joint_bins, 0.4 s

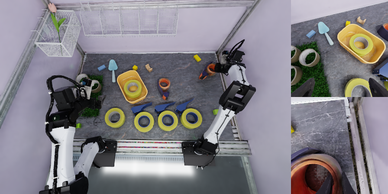R joints -23 141 118 -34 -10 -15, 566 -513 41, 56 -5 -83, -10 -99 -1, 16. L joints 12 50 54 -48 23 21, 265 288 233, 71 -26 -65, -33 -94 1, 91. Camera 0 0 851, 38 3 -93, 2 -100 -3

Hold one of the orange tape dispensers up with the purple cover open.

141 90 94 122 154 161 0 128 128 128 128 128 128 254
